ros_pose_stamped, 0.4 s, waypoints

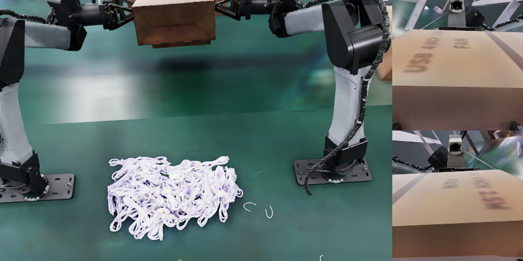R 424 -110 216, 3 100 2, 84 -1 -53, 88. L 423 104 208, 0 -100 3, -84 1 54, 85. Camera -235 -30 809, 43 -1 -90, -6 -100 -2
right_pose: {position: {x: 0.4238, y: -0.1105, z: 0.2161}, orientation: {x: -0.618, y: -0.329, z: -0.353, w: 0.621}}
right_gripper: {position: 0.0881}
left_pose: {position: {x: 0.4231, y: 0.1036, z: 0.2076}, orientation: {x: 0.612, y: -0.332, z: 0.345, w: 0.630}}
left_gripper: {position: 0.0849}

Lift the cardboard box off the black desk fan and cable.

right_pose: {position: {x: 0.4446, y: -0.0956, z: 0.1981}, orientation: {x: -0.652, y: -0.266, z: -0.256, w: 0.662}}
right_gripper: {position: 0.0872}
left_pose: {position: {x: 0.4446, y: 0.0944, z: 0.1956}, orientation: {x: 0.647, y: -0.267, z: 0.254, w: 0.667}}
left_gripper: {position: 0.0857}
